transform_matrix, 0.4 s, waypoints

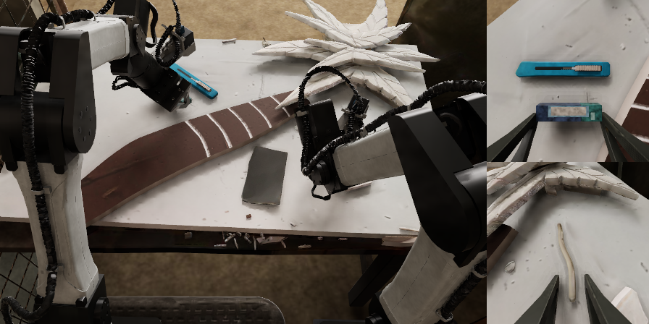R 355 -185 13, 64 -33 -69, -47 -88 0, 35. L 480 158 31, 35 -27 -90, -63 -78 -1, 85. Camera -117 4 692, 54 0 -84, 2 -100 2
right matrix: 0.610 -0.467 0.640 0.355 -0.326 -0.884 -0.334 -0.185 0.722 -0.005 -0.692 0.013; gripper: 0.035
left matrix: 0.696 -0.629 0.347 0.480 -0.567 -0.777 -0.273 0.158 0.441 -0.007 -0.898 0.031; gripper: 0.085

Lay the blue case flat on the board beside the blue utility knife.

right gripper: 0.034
left matrix: 0.664 -0.650 0.370 0.487 -0.565 -0.760 -0.321 0.155 0.490 0.004 -0.872 0.020; gripper: 0.044
